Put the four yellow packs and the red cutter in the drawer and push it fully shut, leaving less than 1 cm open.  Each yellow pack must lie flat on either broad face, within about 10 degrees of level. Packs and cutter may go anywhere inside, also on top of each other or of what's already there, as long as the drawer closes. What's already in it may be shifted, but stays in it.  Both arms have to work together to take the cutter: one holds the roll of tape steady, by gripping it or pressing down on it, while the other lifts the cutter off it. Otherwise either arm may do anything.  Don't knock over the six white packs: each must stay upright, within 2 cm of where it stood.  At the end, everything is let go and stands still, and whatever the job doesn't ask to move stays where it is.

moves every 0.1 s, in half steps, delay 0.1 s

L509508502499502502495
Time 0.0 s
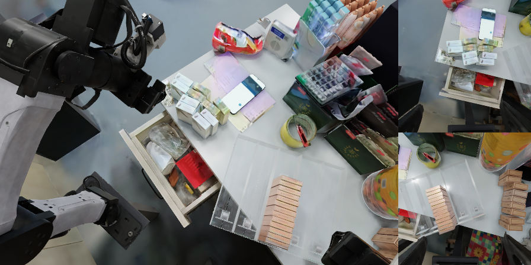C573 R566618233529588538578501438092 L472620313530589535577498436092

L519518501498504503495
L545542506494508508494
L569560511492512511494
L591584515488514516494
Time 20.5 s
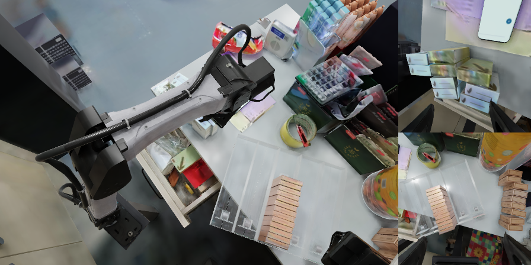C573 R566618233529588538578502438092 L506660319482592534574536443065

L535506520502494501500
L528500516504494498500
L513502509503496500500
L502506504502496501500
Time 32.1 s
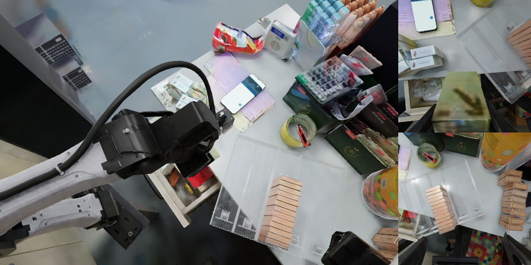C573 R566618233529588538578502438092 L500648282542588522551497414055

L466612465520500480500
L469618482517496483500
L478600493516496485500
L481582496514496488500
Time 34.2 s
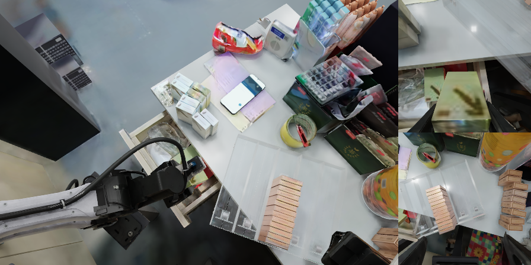C573 R566618233529588538578502438092 L492682274554578531550500413055

L503490502
L505502504504500498509
L506514505
L508550506
L508576509
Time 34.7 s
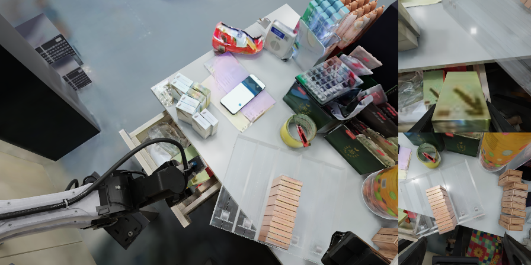C573 R566618233529588538578502438092 L494683275556577532550499413055

L503596510501502506500
L500602510500502507500
L495594504499504512500
L488584496497504515500
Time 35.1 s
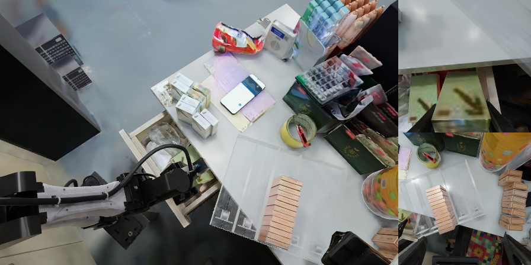C573 R566618233529588538578502438092 L497698277557576533551499414055

L501560498496504512500
L518542503497504508500
L510540500494504511500
L518526503495504506500
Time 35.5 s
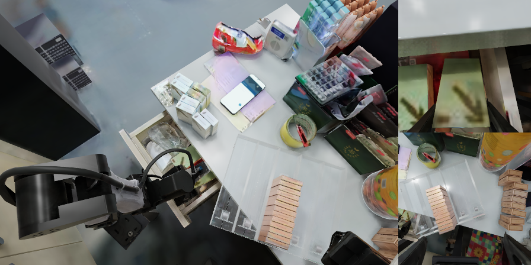C573 R566618233529588538578502438092 L496709276551580531551500414056

L520514503
L522506504500504500500
L507506500499504502500
L492508494498504506500
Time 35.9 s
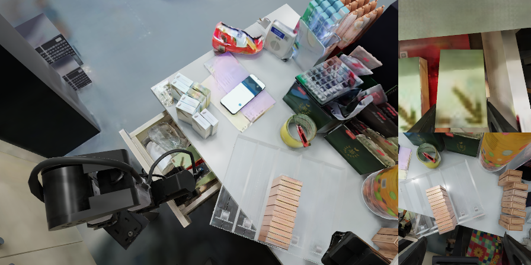C573 R566618233529588538578502438092 L495713276548583529551501414056

L494506495
L495504496
L495504496
L495504496
L495504496
L495504496
L497502498
hold
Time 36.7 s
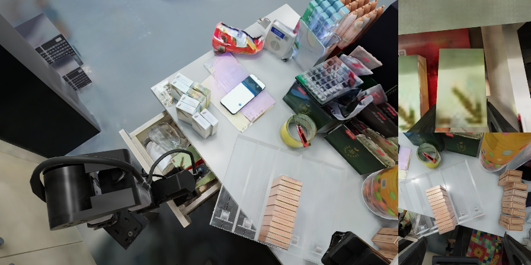C573 R566618233529588538578502438092 L494714275547584528550501414056

hold
hold
hold
hold
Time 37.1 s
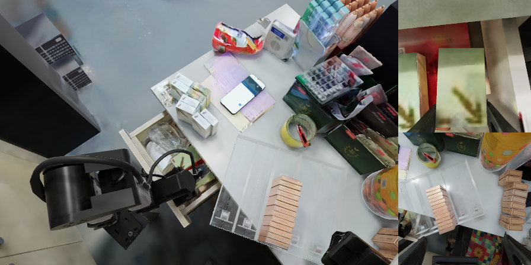C573 R566618233529588538578502438092 L494714275546584527550501413056

hold
L504498501
L504496501
L504496501
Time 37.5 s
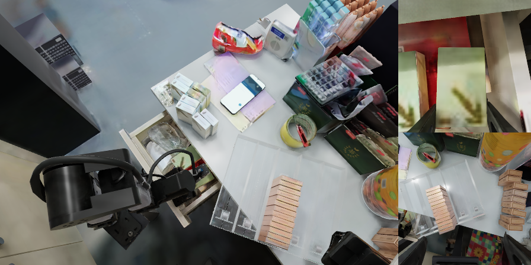C573 R566618233529588538578502438092 L493715275546585527549501413056

L504496501500500497514
L504496501500500497509
L506496502
L506496502
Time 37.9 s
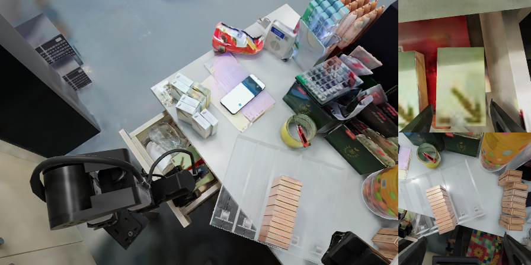C573 R566618233529588538578502438092 L493715275546585526549501413066

L506496502
L505496504
L505496504
L526468509504498488500
L548440516507498480500
L548410516508498479500
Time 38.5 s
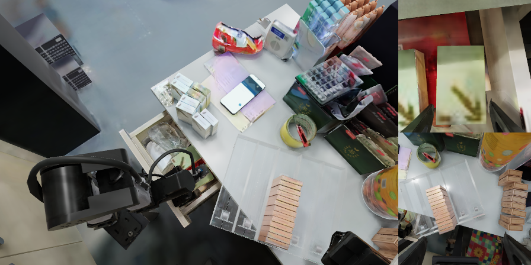C573 R566618233529588538578502438092 L493714275546585526549501413065

L541394512506498482500
L530370510505496484500
L530350510505494484500
L537326514502490487500
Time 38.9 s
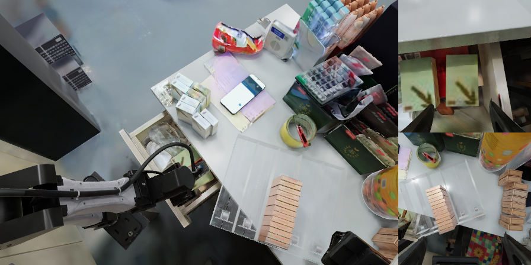C573 R566618233529588538578502438092 L493701275545586526549501413065

L541314518500486490500
L542322534497480498500
L538336546495474506500
L530364587501464513500
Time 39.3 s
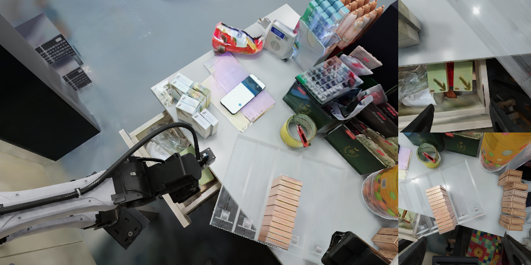C573 R566618233529588538578502438092 L494675276538589524552501415065

L526388623505454516500
L513420654513448519500
L507440669518448523500
L499452673520448527500
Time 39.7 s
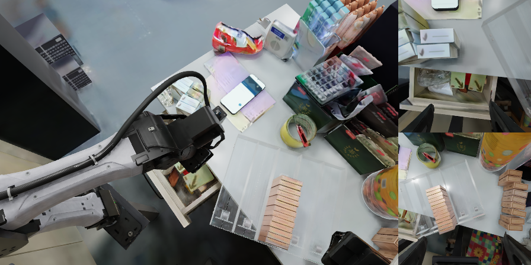C573 R566618233529588538578502438092 L496659294519594529570508429065

L497454676520446530500
L499462673519448529500
L504470670519450529500
L520500634511464526500
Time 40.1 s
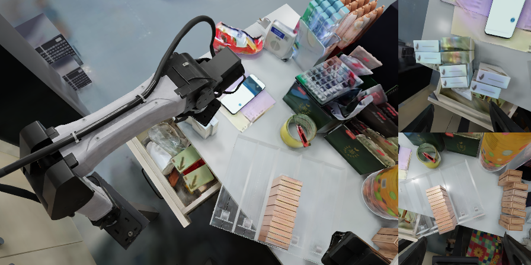C573 R566618233529588538578502438092 L496655320493594533582524448065

L539524603506476522500
L543536564501486516500
L543536546500490510500
L531520533502492507500
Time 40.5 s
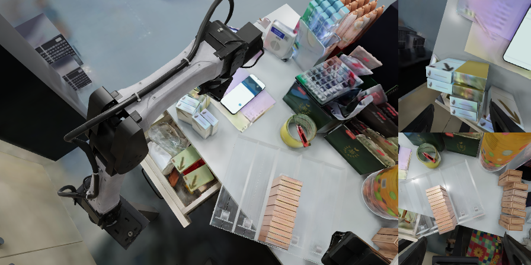C573 R566618233529588538578502438092 L501660334478593528583533456065

L525510526505494504500
L512512514505494504500
L502518507504496505500
L502514504504496505500
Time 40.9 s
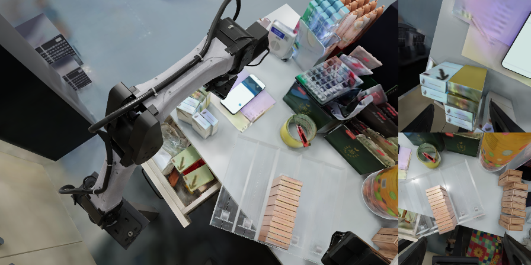C573 R566618233529588538578502438092 L503663336475593526583534456065

L500514503502496507500
L500514503504496505500
L501514506504496505500
L501514506504496505500
L502514504504496505500
L502514504504496505500
L502514504504496505500
L502514507504496505500
L501514506504496505500
L502512507504496505500
L504512505505496504500
L502512507505496504500
L502512507505496504500
L500512503504496505500
L500512503504496505500
L502510504504496505500
L501512506504496505500
L502510507505496504500
L502526504505498506500
L500542503506498509500
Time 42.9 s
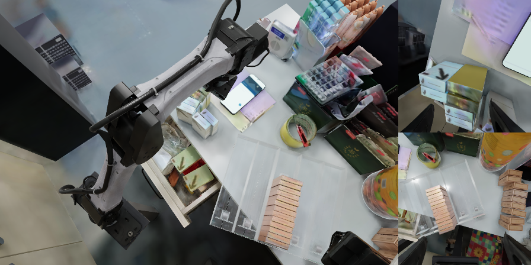C573 R566618233529588538578502438092 L503663336474593525583535456065

L499558502504498511500
L500558503507498508500
L507554500505498506500
L512548497505498506500
